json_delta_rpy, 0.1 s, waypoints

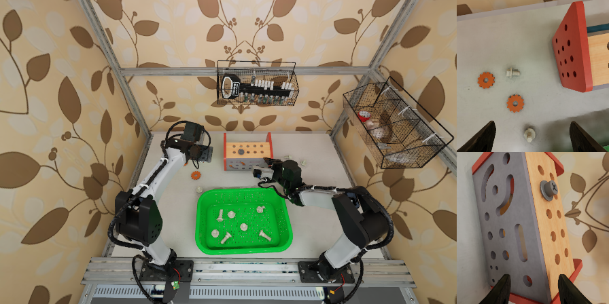R 425 -101 129, 82 47 -32, 45 -18 88, 50. L 426 194 202, 56 -10 -82, -18 -98 0, 79. Camera -112 57 875, 63 2 -77, 1 -100 -1

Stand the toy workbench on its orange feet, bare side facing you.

{"right": {"position": {"x": 7.8, "y": 18.1, "z": 6.0}, "rotation": {"roll": -6.3, "pitch": -12.1, "yaw": 2.0}}, "left": {"position": {"x": 0.7, "y": -1.4, "z": -1.5}, "grip": 0.85}}
